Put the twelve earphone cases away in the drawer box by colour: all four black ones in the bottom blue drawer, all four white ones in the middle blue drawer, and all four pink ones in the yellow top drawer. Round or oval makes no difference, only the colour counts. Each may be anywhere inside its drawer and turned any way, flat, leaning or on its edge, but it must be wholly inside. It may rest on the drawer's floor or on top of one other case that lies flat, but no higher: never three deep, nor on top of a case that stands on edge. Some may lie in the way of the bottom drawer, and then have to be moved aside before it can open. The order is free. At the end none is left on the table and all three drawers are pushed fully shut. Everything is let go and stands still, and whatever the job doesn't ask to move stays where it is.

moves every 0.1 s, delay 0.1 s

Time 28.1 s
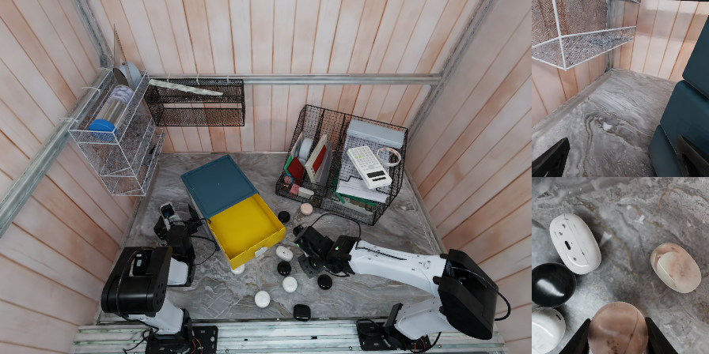C551 R534705330481593532585499553048 L420696367460514591591493541097

R500439493498499500500
R499442493497501499500
R498445492497501498500
R493444494498502498500
R491445497499504498500
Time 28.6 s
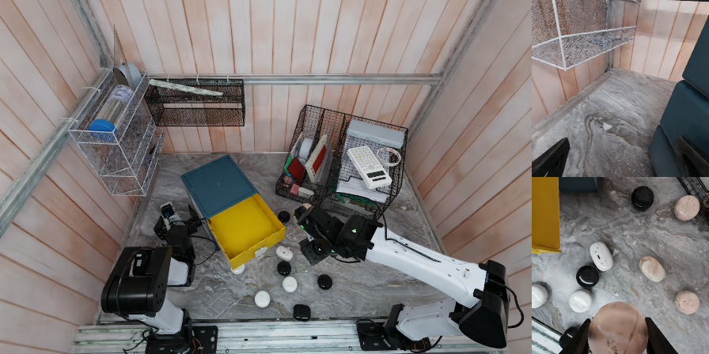C551 R531681329477591534584501554048 L420696367460514591591493541097

R480451498500504498500
R470456498500504499500
R464471500500503499500
R462484504500503500500
R463494508499503499500
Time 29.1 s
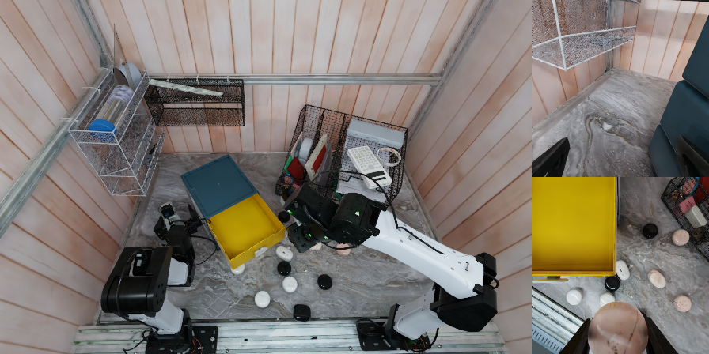C551 R518661329473589537583503555048 L420696367460514591591493541097

R471499508499504499500
R467501510500503500500
R464504512
R459504514500502500500
R458508516
